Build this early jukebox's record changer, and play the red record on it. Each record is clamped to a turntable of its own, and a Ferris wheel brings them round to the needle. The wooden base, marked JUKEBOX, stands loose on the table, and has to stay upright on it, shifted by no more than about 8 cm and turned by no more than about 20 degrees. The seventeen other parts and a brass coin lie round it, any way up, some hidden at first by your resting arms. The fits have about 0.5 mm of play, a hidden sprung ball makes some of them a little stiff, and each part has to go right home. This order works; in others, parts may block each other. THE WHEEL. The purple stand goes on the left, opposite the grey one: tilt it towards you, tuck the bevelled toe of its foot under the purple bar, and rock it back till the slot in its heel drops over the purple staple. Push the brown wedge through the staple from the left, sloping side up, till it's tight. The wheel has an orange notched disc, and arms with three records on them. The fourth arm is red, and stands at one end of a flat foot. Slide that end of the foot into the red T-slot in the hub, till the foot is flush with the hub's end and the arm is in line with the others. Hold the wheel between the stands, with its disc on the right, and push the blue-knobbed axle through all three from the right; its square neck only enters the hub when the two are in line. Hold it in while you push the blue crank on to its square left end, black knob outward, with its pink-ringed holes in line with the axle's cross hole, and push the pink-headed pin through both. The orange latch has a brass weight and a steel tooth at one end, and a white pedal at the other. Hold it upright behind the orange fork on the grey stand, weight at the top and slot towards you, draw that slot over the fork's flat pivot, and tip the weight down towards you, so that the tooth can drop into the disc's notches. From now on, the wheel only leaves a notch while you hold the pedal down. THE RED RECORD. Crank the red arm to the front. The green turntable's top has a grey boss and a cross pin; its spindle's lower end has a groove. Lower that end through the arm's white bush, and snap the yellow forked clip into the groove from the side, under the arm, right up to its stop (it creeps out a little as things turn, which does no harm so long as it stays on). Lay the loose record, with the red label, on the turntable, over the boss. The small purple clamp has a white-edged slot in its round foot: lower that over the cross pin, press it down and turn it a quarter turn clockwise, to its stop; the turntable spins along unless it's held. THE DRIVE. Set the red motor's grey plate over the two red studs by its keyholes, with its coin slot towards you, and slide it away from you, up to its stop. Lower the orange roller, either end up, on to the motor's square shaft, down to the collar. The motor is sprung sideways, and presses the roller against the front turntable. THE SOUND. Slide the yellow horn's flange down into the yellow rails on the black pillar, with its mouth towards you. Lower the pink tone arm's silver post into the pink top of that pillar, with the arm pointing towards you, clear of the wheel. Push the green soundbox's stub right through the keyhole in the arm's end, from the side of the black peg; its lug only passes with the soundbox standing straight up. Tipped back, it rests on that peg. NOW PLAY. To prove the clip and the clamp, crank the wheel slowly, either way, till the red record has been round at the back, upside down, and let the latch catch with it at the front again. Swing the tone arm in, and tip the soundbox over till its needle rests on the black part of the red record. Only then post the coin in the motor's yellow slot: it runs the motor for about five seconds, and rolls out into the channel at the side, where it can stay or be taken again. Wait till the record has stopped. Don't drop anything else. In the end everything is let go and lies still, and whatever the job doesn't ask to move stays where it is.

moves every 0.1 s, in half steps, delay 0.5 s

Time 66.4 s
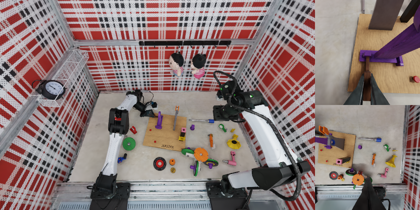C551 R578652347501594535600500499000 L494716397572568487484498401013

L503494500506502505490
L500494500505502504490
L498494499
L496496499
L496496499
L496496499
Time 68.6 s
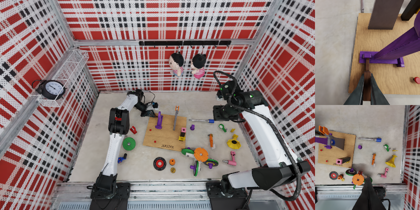C551 R578652347501594535600500499000 L495715397570570488483501402013

L524500496
L529500496
L534500494
L538500495
L538500495
L529502496
L525500498
L521500497
L520500498
L520500498
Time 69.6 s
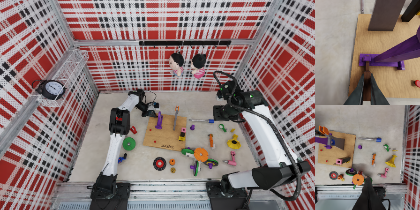C551 R578652347501594535600500499000 L497715396570571488482501402013

L520500498
L518500497
L513500500
L508500499
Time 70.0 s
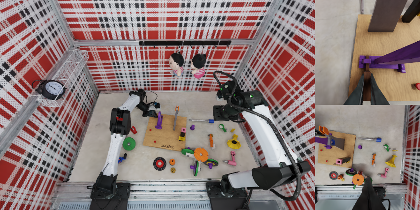C551 R578652347501594535600500499000 L498715396570571488482500402013

L508500499
L508500499
L507500501
L507500501
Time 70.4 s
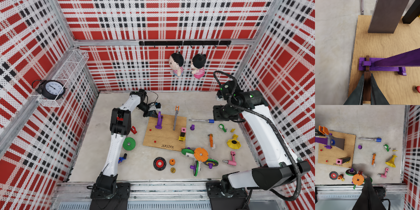C551 R578652347501594535600500499000 L499715396570571488483500401013

L507500501
L507500501
L507500501
L506500499
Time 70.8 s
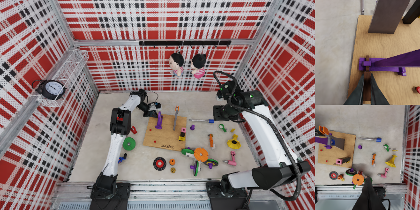C551 R578652347501594535600500499000 L499715396570571488483500401013

L506500499
L500500500500500500490
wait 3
L497500500
L495498503
L496498502500498500514
L496498502500498500512
L496498502500500500510
L481504508502496507500
L467508515502494510500
L470508511502494510500
L473508511502496510500
L475506508501496508500
L481502508502498507500
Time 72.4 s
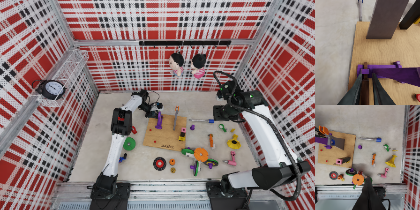C551 R578652347501594535600500499000 L503714394572568486481500402025

L492500504
hold
L503496500
L504494501
L504494501
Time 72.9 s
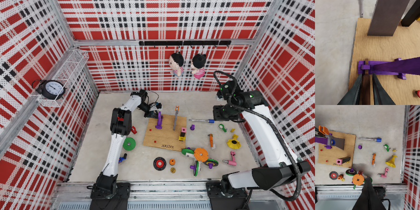C551 R578652347501594535600500499000 L501715395571569487483500401025

L504496501
L504498501
hold
hold
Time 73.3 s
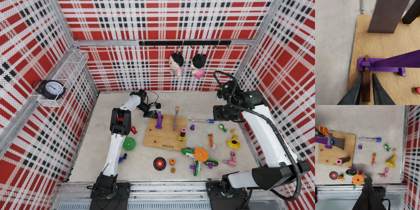C551 R578652347501594535600500499000 L499716395569571488483499401025

hold
hold
hold
R495514488498492499540 L483486502
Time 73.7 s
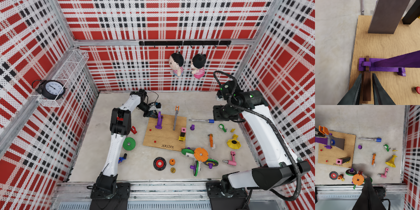C551 R578652347501594535600500499000 L499715396570571488483500401025

R488526477498484499540 L465468505
R480546458498472499540 L456456506
R474552450500462500540 L447458505
R474544456502464501540 L451474496493498499500
R472544461503460500529 L472496487490500500500
R469550462503458500512 L488514483487500500500
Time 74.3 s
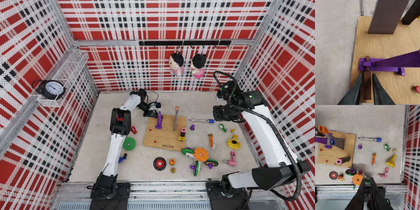C551 R578654347501594534600499500026 L499714396570571488482501402025

R471550463500462500505 L499514486490502500500
R471550460502460501500 L499514492493500499500
R471552460502458501500 L502514494494500498500
R472550461502462501500 L502518494493500499500
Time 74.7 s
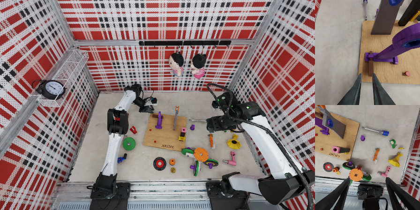C551 R576662338497595530599499515085 L492705399570571492483505401025

R472550459502460501500 L502518494493500499500
R472548461502462501500 L502516494493500499500
R472548461500464503500 L501516496
R479530475500474503500 L501510498
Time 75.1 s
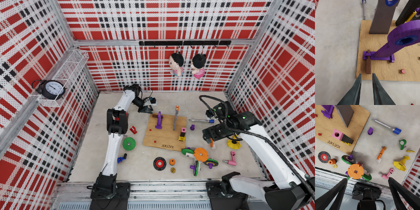C551 R572671330492596527594498534093 L491704398570571490483503401025

R481526482500478503500 L500504500
R483524483502480501500
R485526477500480503500
R488522480500482503500 L502496501
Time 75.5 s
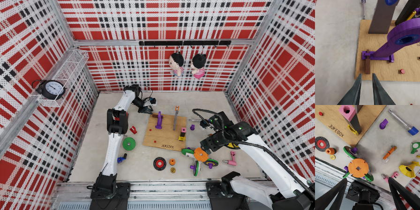C551 R569680323488597523586498551093 L491705397570571489483501401025

R490518484500486503500
R489516485500486503500
R489516485499488502500
R490516487499488502500
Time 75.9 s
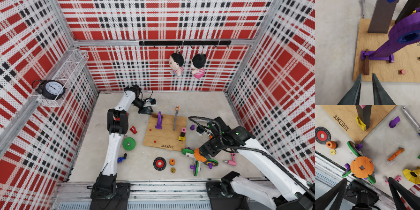C551 R567685319485597521579499561093 L491706397570570488483499401025

R490516487499488502500
R493514489499490502500
R494508492500494503500
R495504493
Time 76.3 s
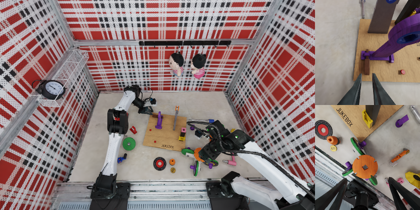C551 R566688317484597520576499565093 L491706397570570488483499401025

R497504495
R497504495
R497504495
R498504496
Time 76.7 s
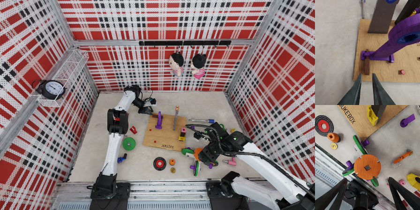C551 R565689316484597519573499568093 L491706397570570488483499401025

R497502497
hold
hold
hold
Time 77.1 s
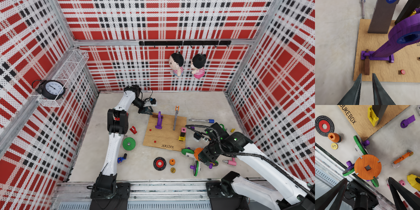C551 R565690315483597519573499569093 L491706397570570488483499401025

hold
hold
R499518504
R497534510
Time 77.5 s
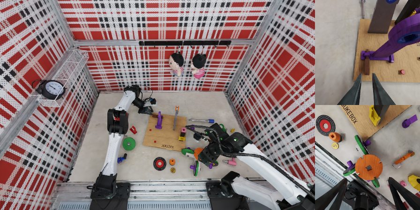C551 R564690315482597519572500569093 L491706397570570488483499401025

R497540510
R493534515503500500500
R492526516
R492522516
R494518513
R495518512
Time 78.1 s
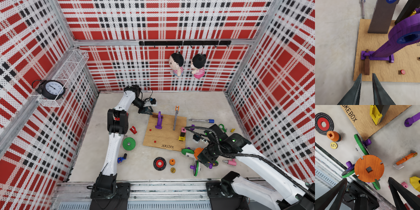C551 R564693315482597518572500570093 L491706397570570488483499401025

R497518510
R497518510
R496518507
R496512507
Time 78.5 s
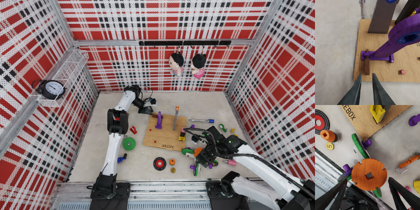C551 R564698316482597518572500570093 L491706397570570488483499401025

R499508507
R501504506
R502504504
R503504503
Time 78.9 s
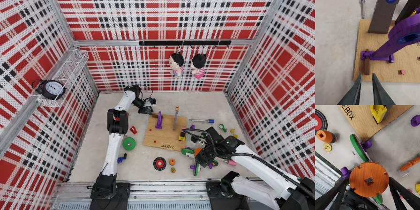C551 R563701317482596519571500570093 L491706397570570488483499401025

R503504503
R504504501
R504502501
R504500501
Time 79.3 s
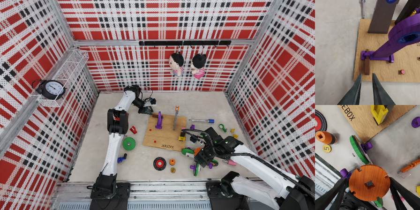C551 R562701317481596520571500570093 L491706397570570488483499401025

hold
hold
R502500501498500499460
R502500501498500499460
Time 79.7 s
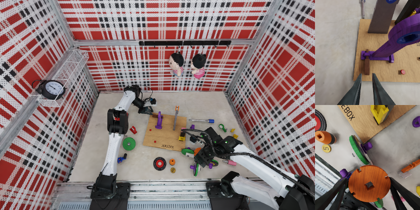C551 R562702317481596519571500570093 L491706397570570488483499401025

R500500500500500500460
R500500500500498500460
R500500500500498500460
hold
